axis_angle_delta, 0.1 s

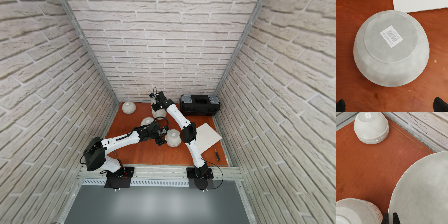R 489 83 230, 48 58 -66, 75 -66 -4, 4. L 236 -21 131, 27 -58 -77, -90 -43 1, 93. Camera -112 -50 877, 64 0 -77, 1 -100 1

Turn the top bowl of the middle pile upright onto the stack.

right position: -0.4 -0.4 -3.2; rotation: -0.58 0.79 -0.19 5.6; gripper: 0.0
left position: 0.1 0.0 -1.4; rotation: 0.95 0.23 -0.23 2.2
